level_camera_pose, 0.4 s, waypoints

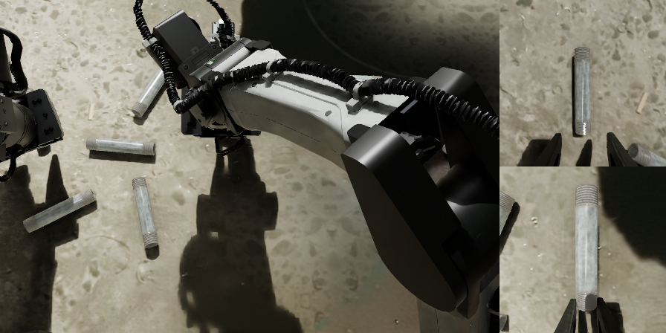R -38 638 355, -3 92 40, 100 3 0, 19. L -306 630 329, -16 89 42, 92 -2 39, 42. Camera 682, 0 92 40, 100 0 0
R491660339497592540600503500019 L424658332484589542592498539042

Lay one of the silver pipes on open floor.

R492665338500593536600500500000 L424665331485593532592501539042
